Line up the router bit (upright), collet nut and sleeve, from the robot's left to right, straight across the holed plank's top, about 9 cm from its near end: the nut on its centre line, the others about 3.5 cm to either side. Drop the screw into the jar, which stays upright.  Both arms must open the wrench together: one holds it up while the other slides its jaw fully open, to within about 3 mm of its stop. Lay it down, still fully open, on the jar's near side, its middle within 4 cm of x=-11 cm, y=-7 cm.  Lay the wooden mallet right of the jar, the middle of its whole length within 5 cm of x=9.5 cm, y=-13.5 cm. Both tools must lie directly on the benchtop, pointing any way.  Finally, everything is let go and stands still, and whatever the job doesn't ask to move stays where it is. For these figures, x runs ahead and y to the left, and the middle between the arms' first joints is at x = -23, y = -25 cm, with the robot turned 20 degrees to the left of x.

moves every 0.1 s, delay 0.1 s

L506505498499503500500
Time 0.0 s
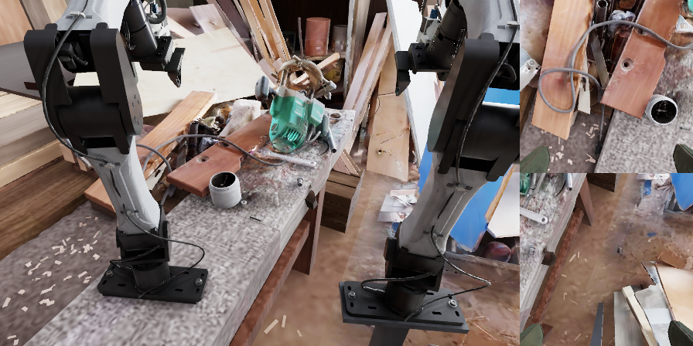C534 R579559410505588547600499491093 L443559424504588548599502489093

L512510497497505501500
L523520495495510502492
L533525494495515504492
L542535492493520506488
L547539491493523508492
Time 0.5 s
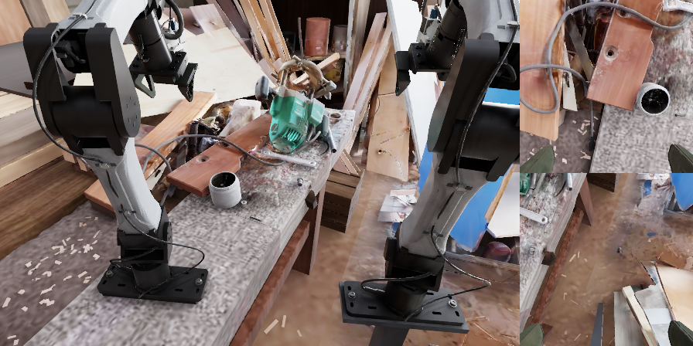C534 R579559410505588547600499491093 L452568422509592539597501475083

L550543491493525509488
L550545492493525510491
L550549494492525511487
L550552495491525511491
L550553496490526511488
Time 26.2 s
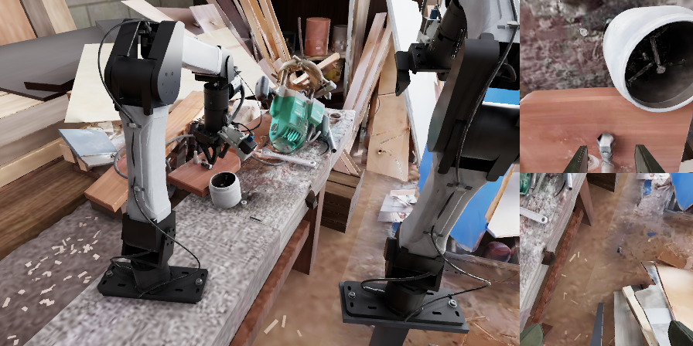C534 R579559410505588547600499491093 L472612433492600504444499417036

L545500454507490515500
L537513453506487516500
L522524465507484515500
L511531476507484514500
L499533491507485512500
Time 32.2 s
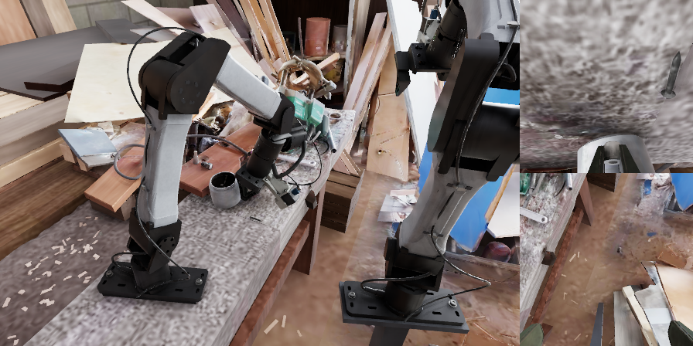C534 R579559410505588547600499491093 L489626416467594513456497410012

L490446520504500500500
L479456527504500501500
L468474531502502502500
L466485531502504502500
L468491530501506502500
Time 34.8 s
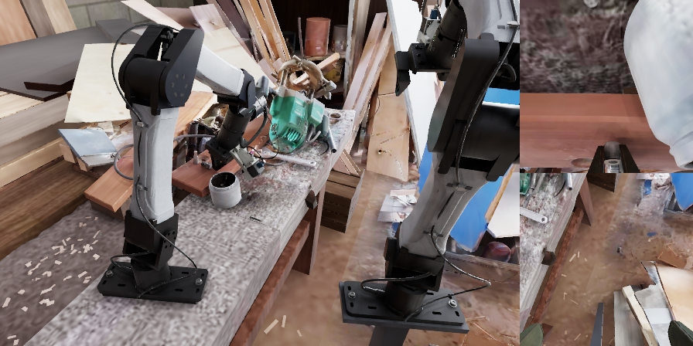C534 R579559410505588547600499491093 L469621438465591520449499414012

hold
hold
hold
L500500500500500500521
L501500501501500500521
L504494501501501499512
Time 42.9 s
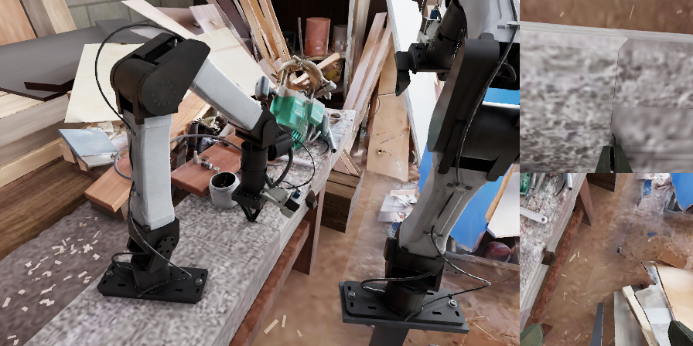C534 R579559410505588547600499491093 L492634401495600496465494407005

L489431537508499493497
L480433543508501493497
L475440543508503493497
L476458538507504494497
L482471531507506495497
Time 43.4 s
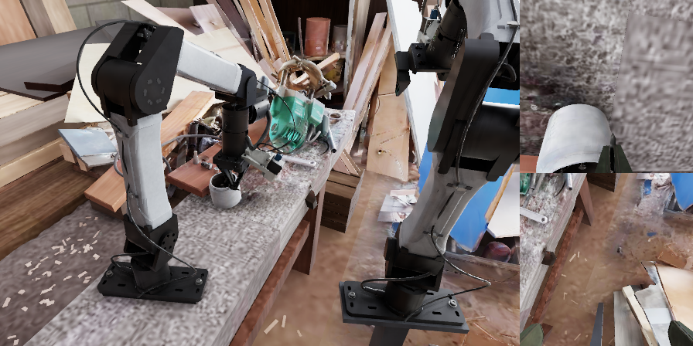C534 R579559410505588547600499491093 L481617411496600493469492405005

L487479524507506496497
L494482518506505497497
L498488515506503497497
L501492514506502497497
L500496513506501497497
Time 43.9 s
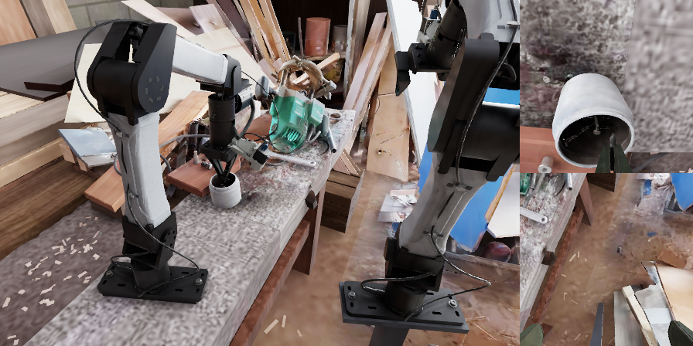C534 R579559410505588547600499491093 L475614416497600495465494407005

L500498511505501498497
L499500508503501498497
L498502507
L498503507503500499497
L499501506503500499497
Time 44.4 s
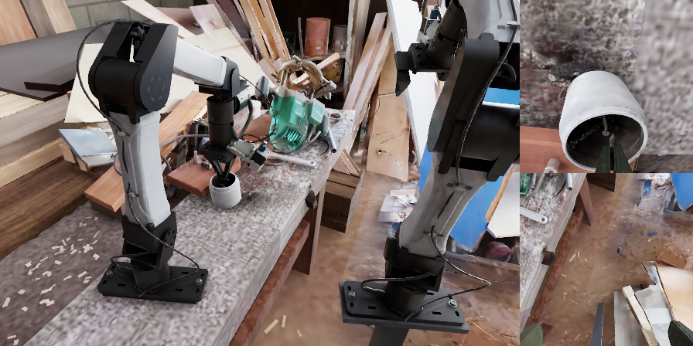C534 R579559410505588547600499491093 L475616418498600496464496407005

L500498505503500499497
L500495505503500498497
L500494505503500498497
L500494505503500498497
L501494505503499498497
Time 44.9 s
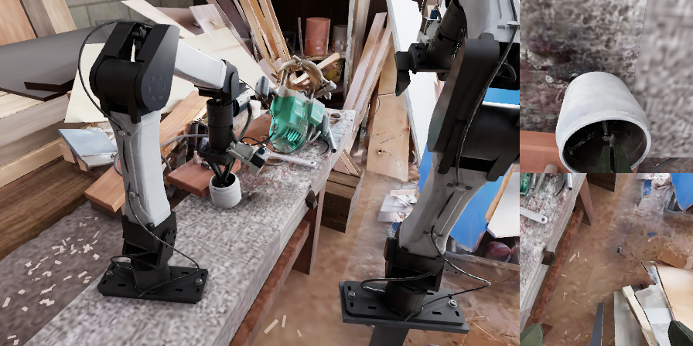C534 R579559410505588547600499491093 L474618418498600496463496407005

L501494505503499499497
L501494504503500499497
L501494504
L501494503
L501494503
L501495503
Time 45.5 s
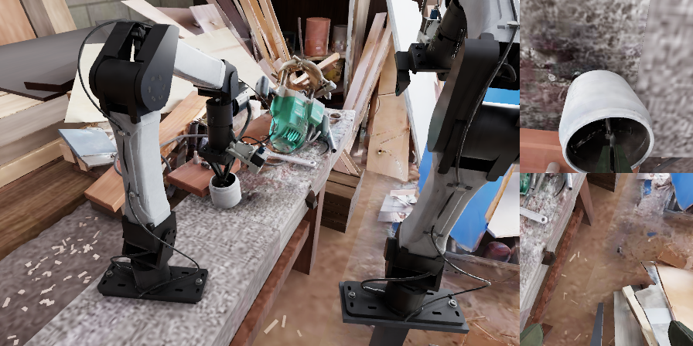C534 R579559410505588547600499491093 L474617419498600497463497407005

L501496502
L501497502
L501498502
L501498502
L501499502
L501499502
L501499502
L501499501
hold
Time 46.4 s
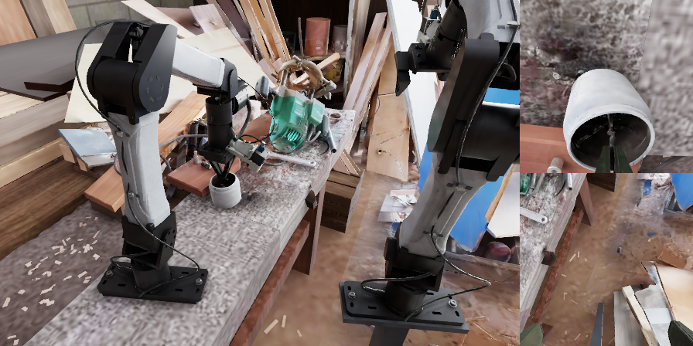C534 R579559410505588547600499491093 L475617419499600499463498407005

hold
hold
R496507501499498501500 L500500500500500500523
R492513501498496501500 L500500500500500500523
R484525509499491503492 L500500501500500500515
R476532515501487504492 L501500502501500499500
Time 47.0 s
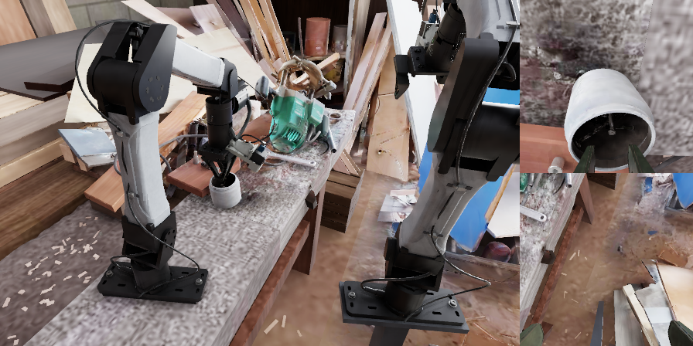C534 R579562411505588546600499492091 L475616420499600499463499407026

R464542524503479506488 L501493504
R457548530505474507492 L501486505502500500500
R452552535506471508487 L500477506501498499500
R450554537507469509491 L497473503498495498500
R448557539506467510487 L497474503494486493500
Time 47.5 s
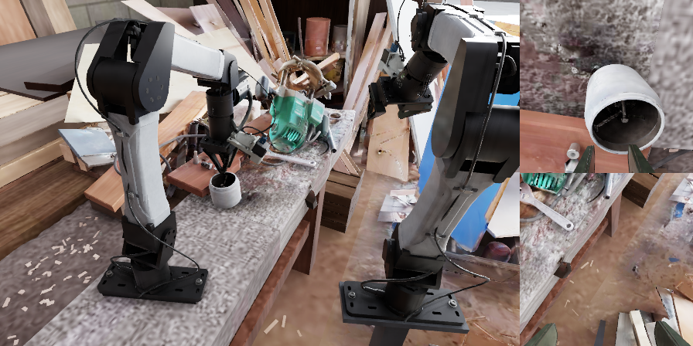C534 R566579426487583554598504518070 L476611423501600502464502407026

R447559538506466510491 L498478503490478487500
R446557538507466509487 L502482501486472482500
R446556536508465509491 L507486499483469479500
R446554535509465509487 L511488499481468478500
R447554534509464509491 L514488499480467477500
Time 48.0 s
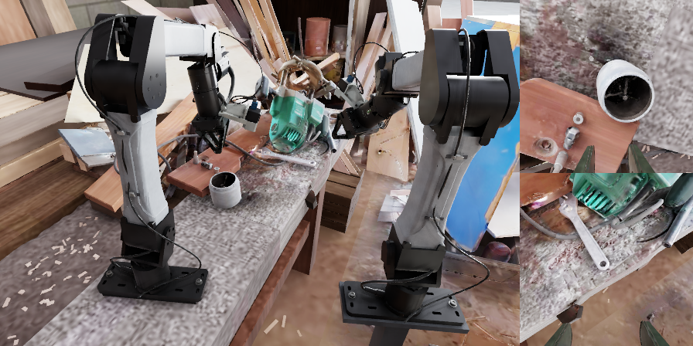C534 R549602447458573554583507555049 L473599425517598496491498400026

R452546528510467509491 L515486501480466476505
R457533528512469508494 L516486502479466476505
R466513523514474507495 L517485503479466475500
R472504518514478506500 L517484504479466475500
R480498510510485505500 L517483504478466475500
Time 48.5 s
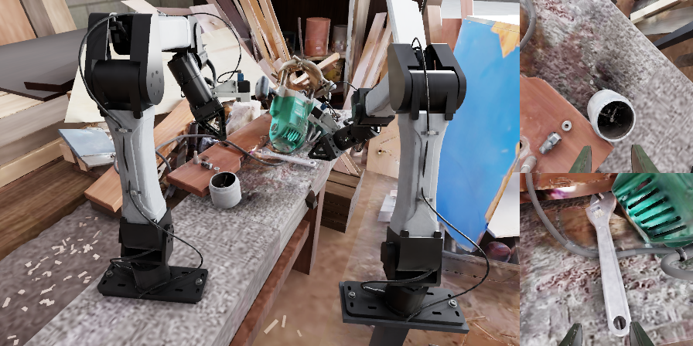C534 R535622458436564542559506581036 L476592427545589493528478406031

R486496505507490504500 L517482505478466474500
R490494503505494503500 L518481506478466474500
R491494503504495503500 L518481505478466474500
R492496502502496502500 L518481501476465474500
R492496502502496502500 L518482500474464473500
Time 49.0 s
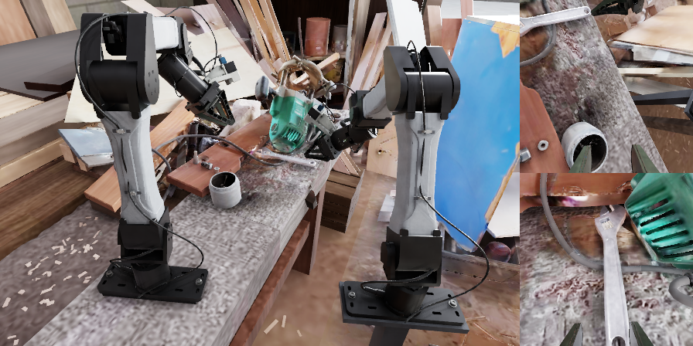C534 R532622460431560540552502586036 L480585431570572503552453429031

R494498502502497502500 L518484501473464473506
R496500500 L517487501470465472506
L516492502469468473500
L516497502469471475500
L513502502471476478500
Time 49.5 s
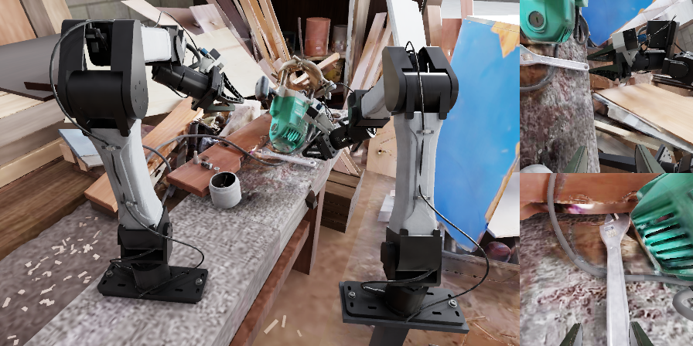C534 R531621460429558539549502587036 L486576439582549530558430459036

L512505500472480481500
L508510497476487487500
L505514494481492492500
L502516494487496497500
L502516494491498499500
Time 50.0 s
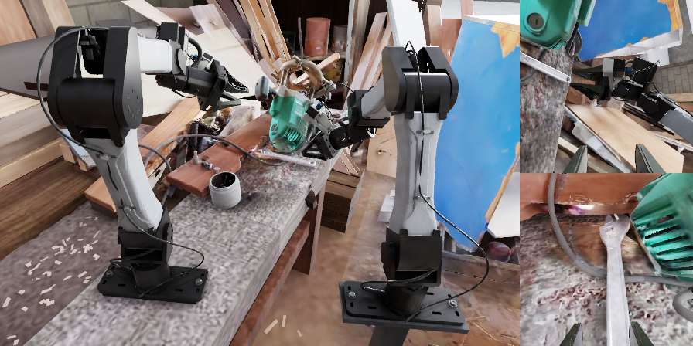C534 R530621460428558539549502587036 L489573441583540539549414484036

L502515495493499500500
L502515494493499500500
L502512496495500500500
L501508497497500500500
L500505499
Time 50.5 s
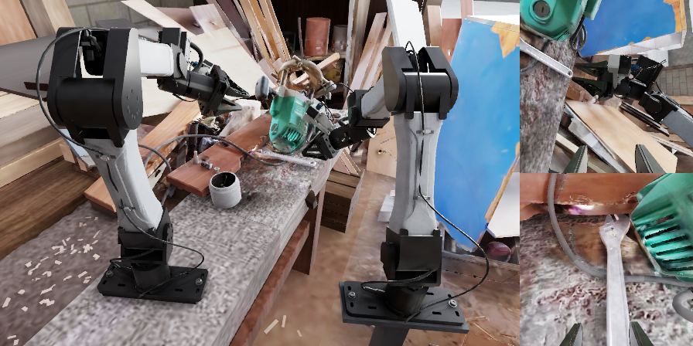C534 R530621460428558539549502587036 L489575440583542537548413490036

L500503499
hold
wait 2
R498505502
R496509504498500499500
R492518508
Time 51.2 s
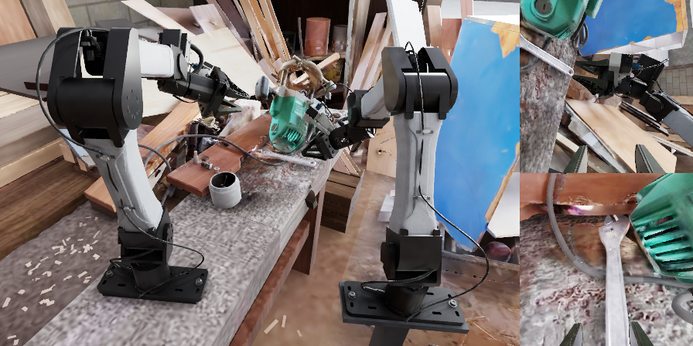C534 R530622461428558539549501587036 L489576439583542537548413490036

R490523514
R492522515
R494520513
R497513511
R498513509
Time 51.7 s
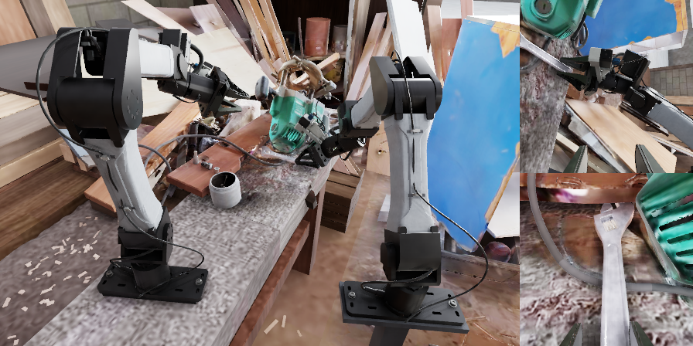C534 R526631464428558537547502588035 L489576439583542537548413490036

R500507507
R501500507
R502498505
R502498505
R501499505
R501498505
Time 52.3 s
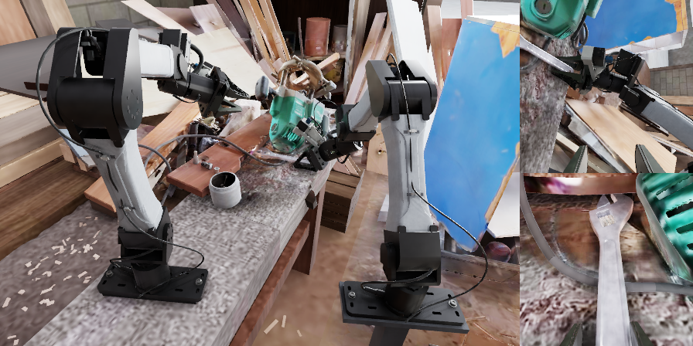C534 R526634465428559537548503588035 L489576439583542537548413491037

R501499503501501500465
R501499502501501500465
R500499500500500500480
R500499500500500500480
R500499500500500500480
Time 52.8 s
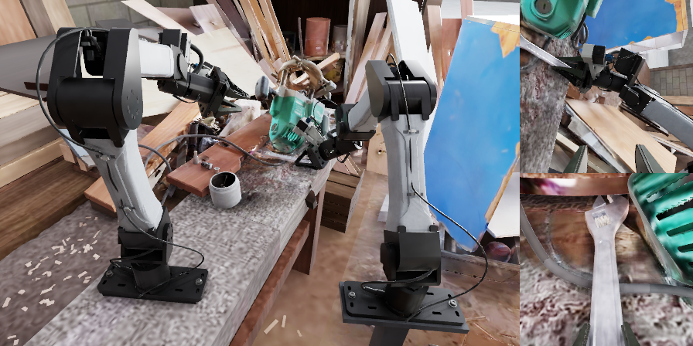C534 R526633466429559538548502587022 L489576439583542537548413491037

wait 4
R506498498
R511497495
R517496490
R521495485
R520487477
R517480471
R511475464 L500501500
R506471461502498499490 L500501499
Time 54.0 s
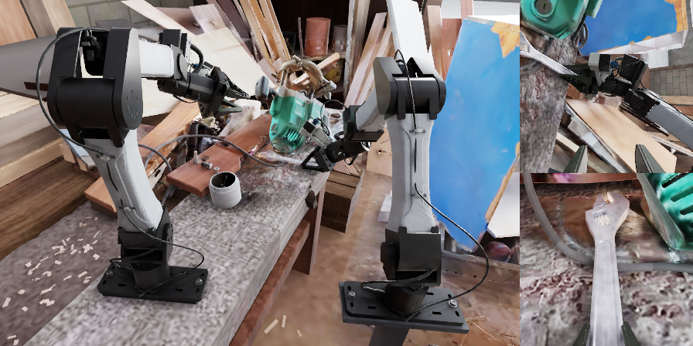C534 R530633460430561537550505587022 L489576439583542537548413491037

R502463457505500508490 L505504500499501500500
R499456455509502518490 L509505501
R496447453511504530490 L517509504
R492441450509505538490 L521513509499500500500
R489444450502503539490 L522515513497498500500
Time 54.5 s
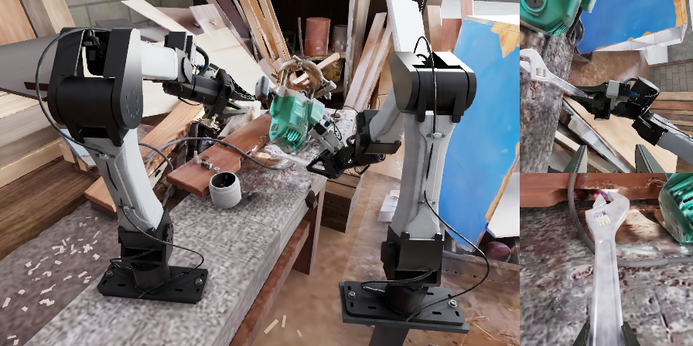C534 R532622445426546549555499584022 L493578439584541535548413487037

R488452450494500538490 L521516515496497501500
R491460462492499531490 L516512515497495501500
R496463472493499526490 L512508516499494501500
R499473483494499517490 L505504512499495500500
R501485488494498510490 L501504508498495500500
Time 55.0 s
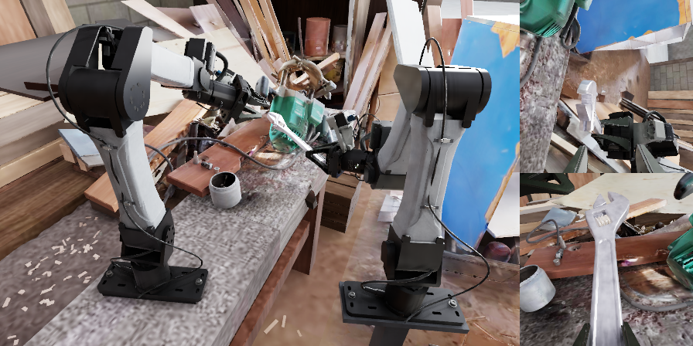C534 R528604434417510554555513582022 L501582443584542534548413488037

R502494491494499505490 L499502506499496500500
R503494493 L499501506500497500500
R503494493 L500500505
R503494493 L500500505
R502493495503500500490 L500501503
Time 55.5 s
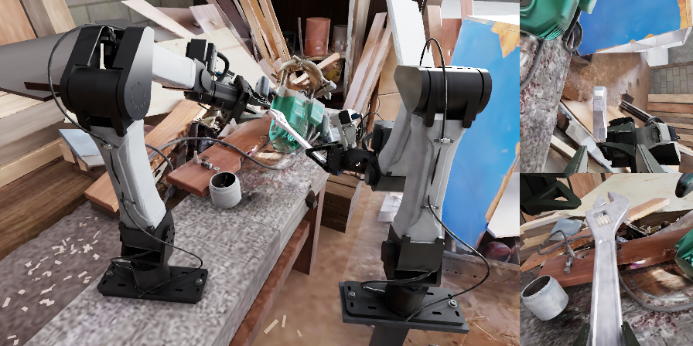C534 R528604432416509553554523581022 L502582444583542536548413490037

R501493497503500499490 L500501502
R501496499
hold
hold
hold
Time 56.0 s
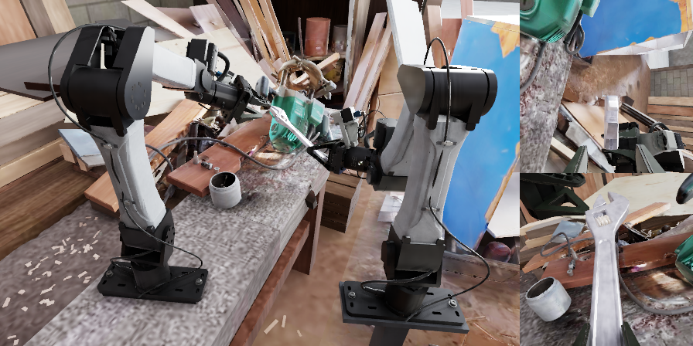C534 R529601431416507553553522582022 L501583445583542537548413491037

hold
hold
hold
hold
L504502500
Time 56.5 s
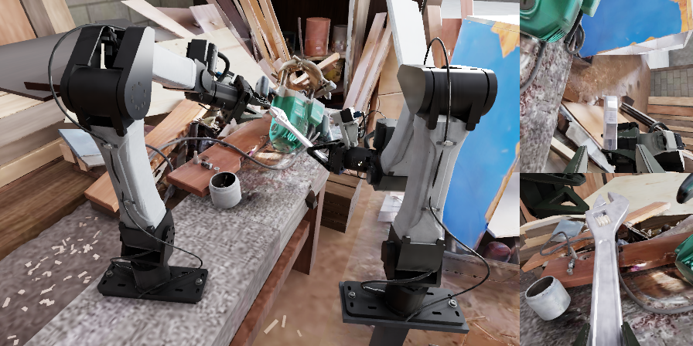C534 R529602431416508553554521582022 L502583445583542537548413491037

L508504500499501500500
L510506502
L510506504
L509503506
L508501507501498500500
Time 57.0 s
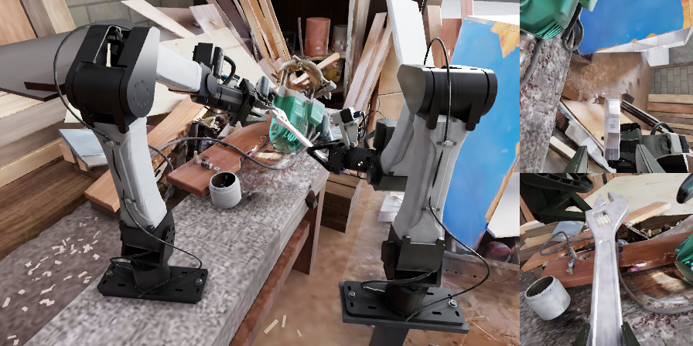C534 R529602431416508553554521582022 L505585445583542535548413490037

L505498506
L502497504
L500498502
L499497502
L500497502500500500495
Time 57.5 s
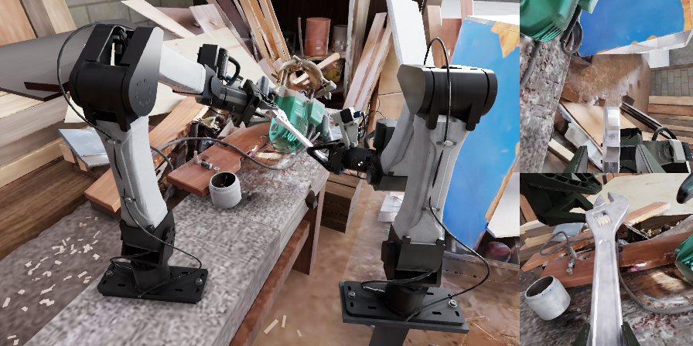C534 R529602431416508553554521582022 L507586446583542537548413491037

L500498501500500500495
L500497501500500500492
L500497501500500500492
L500497501500500500492
L500497501500500500492
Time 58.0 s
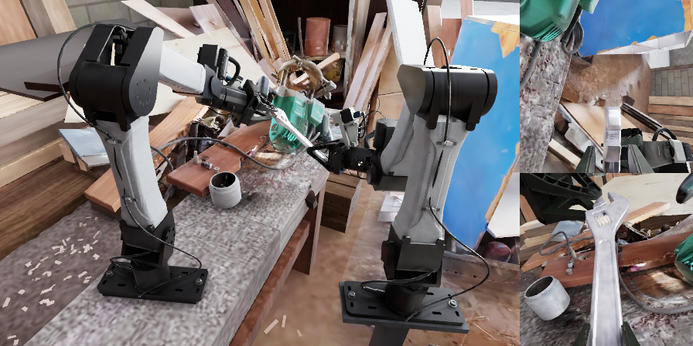C534 R529602431416508553554521582022 L507586446583542537549413491024

L500496502501500500492
L500495502501500500492
L500496502501500500493
L500497502501500500494
L500497501501500499495
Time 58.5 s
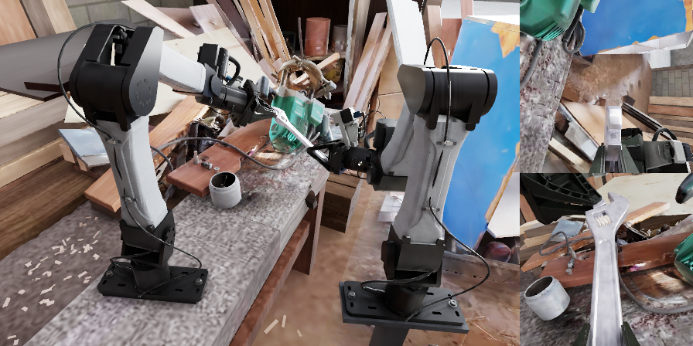C534 R529602431416508553554521582022 L507586446583543536549413492011

L500497501501500499495
L500497501501500499495
L500497501501500499506
L500497501
L500497501
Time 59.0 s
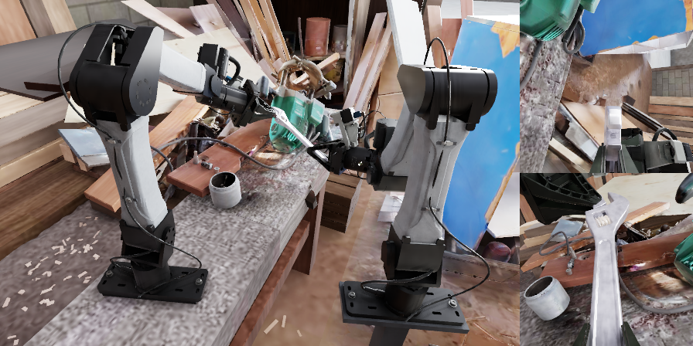C534 R529602431416508554554521582022 L507586446583543536549413492010

L500497501
L500497501
L500497500
L500497500
L500497500
L501498500
L501498500
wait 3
L499499496
L498499492
L497499488
L496499485
L496499482
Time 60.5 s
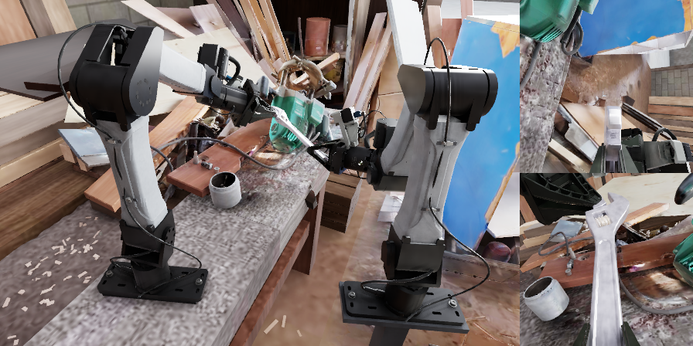C534 R529601431416508554554521582022 L507586446583542537549413491010

L496499480
L497499482
R501501502 L498500484
R502501503 L499500486
R502501503 L499500487
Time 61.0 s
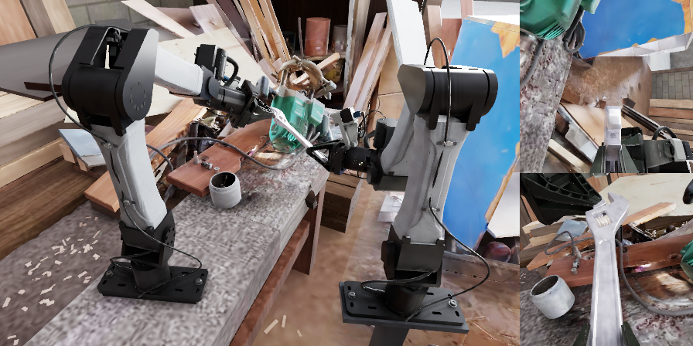C534 R528601430414507551551521583022 L506585444582542539549413491010

R502501503 L499500487
R502501503 L499500487
R502501504 L500500488
R503501504500503500490 L501500491
R503502505500503500490 L502501493
